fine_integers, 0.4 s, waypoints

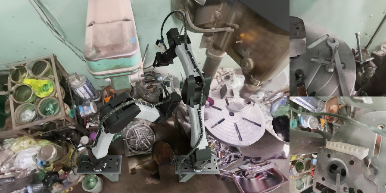R 502 -50 132, 21 56 -80, 40 -79 -46, 22. L 372 -130 51, 93 -19 -32, -12 -97 23, 45. Camera -184 -11 817, 56 3 -83, 1 -100 -3
50201,-5043,13183,-25109,-4577,-4306,2162,37193,-12992,5083,23597,452,16525,4483

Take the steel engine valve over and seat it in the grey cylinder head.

49897,-5003,13681,-25092,-4692,-4525,0,37465,-13231,4451,25107,-562,17367,4984
